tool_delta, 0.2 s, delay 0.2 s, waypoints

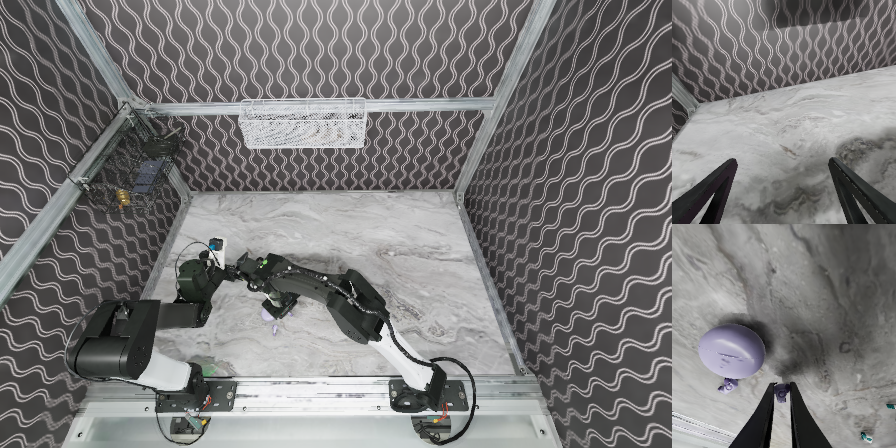R -163 851 329, 2 100 -1, 66 -1 75, 15. L -345 770 491, 19 28 94, 97 8 -22, 90. Camera 875, -1 79 62, 100 1 0

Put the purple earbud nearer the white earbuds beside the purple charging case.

R506497506500502497485 L500500500
